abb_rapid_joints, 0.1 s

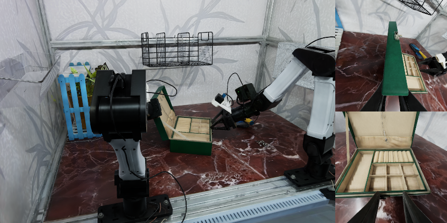R joints 19 97 38 20 -36 -27, 337 -85 77, 40 75 -52, 89 -45 2, 45. L joints -10 62 28 9 21 -15, 325 180 174, 76 -50 -41, -37 -86 36, 24. Camera -469 337 530, 88 -23 -40, -26 -97 0
T_ROB_R: MoveAbsJ [19.2,96.8,37.5,19.6,-36.2,-27.0], vmax, fine, tool0;
T_ROB_R: g_MoveTo 45.3;
T_ROB_L: MoveAbsJ [-10.4,62.3,27.6,9.2,20.5,-15.5], vmax, fine, tool0;
T_ROB_L: g_MoveTo 24.5;

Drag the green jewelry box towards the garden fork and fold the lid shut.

T_ROB_R: MoveAbsJ [19.4,99.1,35.2,23.0,-35.7,-26.2], vmax, fine, tool0;
T_ROB_R: g_MoveTo 45.0;
T_ROB_L: MoveAbsJ [-10.5,62.4,27.3,9.4,23.1,-15.1], vmax, fine, tool0;
T_ROB_L: g_MoveTo 0.0;
